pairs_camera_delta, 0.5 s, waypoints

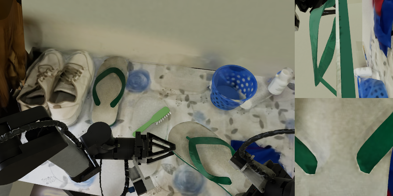R 242 209 670, -28 16 95, 68 -66 31, 73. L 58 133 722, 100 2 -2, 1 43 90, 49. Camera 799, 0 -52 -85

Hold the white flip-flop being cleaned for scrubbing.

R: position x=+0 y=+0 z=+0 rotation rx=-0.1 ry=-0.1 rz=+0.0 grip=-41 | L: position x=+15 y=-2 z=+1 rotation rx=-0.7 ry=-0.5 rz=-1.1 grip=+1
